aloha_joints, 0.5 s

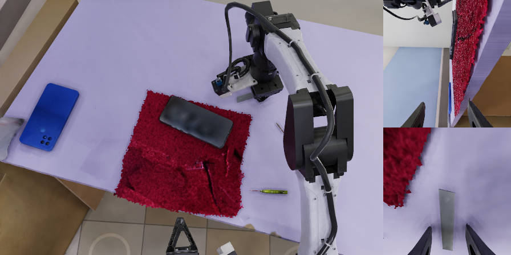R joints 8 136 112 -67 0 -97, 449 -167 11, -2 0 -100, 96 27 -2, 40. L joints -100 143 54 -88 -78 -88, 131 20 28, 100 3 -1, 0 -2 -100, 51. Camera -6 2 946, 36 -1 -93, -2 -100 0
[-1.743, 2.499, 0.936, -1.532, -1.360, -1.540, 0.55, 0.141, 2.381, 1.959, -1.176, 0.006, -1.701, 0.44]

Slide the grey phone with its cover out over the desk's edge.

[-1.692, 2.557, 0.928, -1.495, -1.381, -1.546, 0.54, 0.139, 2.382, 1.960, -1.177, 0.007, -1.703, 0.44]
